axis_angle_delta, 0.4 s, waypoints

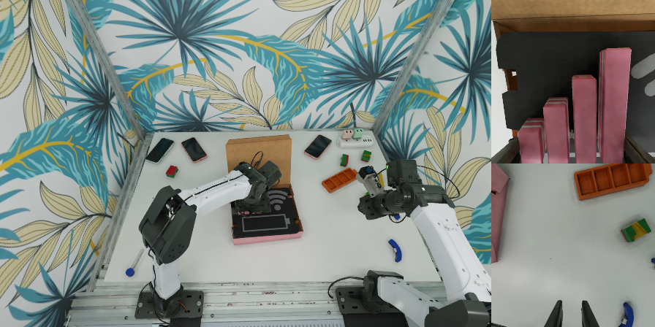R 233 -304 171, 40 11 -91, 25 -97 -1, 16. L 278 55 95, 21 3 -98, 7 -100 -2, 81. Camera -128 65 859, 62 0 -78, -2 -100 -2

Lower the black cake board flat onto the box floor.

right position: 0.0 0.0 0.0; gripper: 1.6
left position: 0.7 -0.1 1.0; rotation: -0.34 -0.85 0.40 3.1; gripper: 7.1
